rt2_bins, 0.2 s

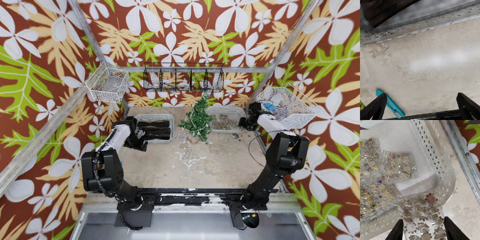R 448 -405 113, 36 -17 -92, -41 -91 0, 55. L 285 338 98, -1 1 -100, -25 -97 0, 90. Camera -47 67 800, 63 0 -78, 0 -100 0

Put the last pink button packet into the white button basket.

0 146 137 129 125 120 140 155 128 128 128 128 128 128 1
